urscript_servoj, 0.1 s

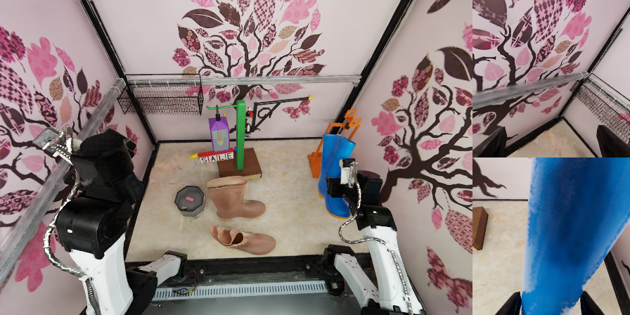R joints -9 42 47 -36 -4 -5, 267 -334 265, 85 -7 -52, -5 -100 5, 52. L joints -13 67 127 -71 -59 -31, 173 406 584, 69 71 -11, 69 -62 37, 87. Camera -137 84 911, 64 -3 -77, -4 -100 0
servoj([-0.1617, 0.7272, 0.8129, -0.6348, -0.0688, -0.0944]) # right
rq_move(110) # right
servoj([-0.2339, 1.1767, 2.2241, -1.2470, -1.0212, -0.5488]) # left
rq_move(9) # left

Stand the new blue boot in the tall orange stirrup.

servoj([-0.4027, 0.7925, 0.7445, -0.6304, -0.2374, -0.3324]) # right
rq_move(223) # right
rq_move(8) # left
